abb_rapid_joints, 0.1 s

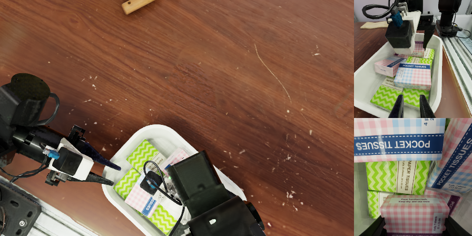R joints 55 97 61 -50 -3 -31, 162 -51 50, -1 7 -100, 100 -7 -2, 61. L joints -12 65 6 10 66 50, 147 118 79, 8 -95 -31, -100 -6 -6, 20. Camera 161 -7 774, 18 10 -98, 49 -87 0
T_ROB_R: MoveAbsJ [55.3,96.7,60.6,-49.8,-2.7,-30.6], vmax, fine, tool0;
T_ROB_R: g_MoveTo 61.3;
T_ROB_L: MoveAbsJ [-11.7,64.6,6.2,10.4,66.2,49.8], vmax, fine, tool0;
T_ROB_L: g_MoveTo 20.3;

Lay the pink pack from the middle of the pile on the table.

T_ROB_R: MoveAbsJ [53.0,90.9,64.1,-59.6,-2.8,-33.0], vmax, fine, tool0;
T_ROB_R: g_MoveTo 53.9;
T_ROB_L: MoveAbsJ [-11.6,64.8,5.5,8.2,63.1,50.0], vmax, fine, tool0;
T_ROB_L: g_MoveTo 20.4;
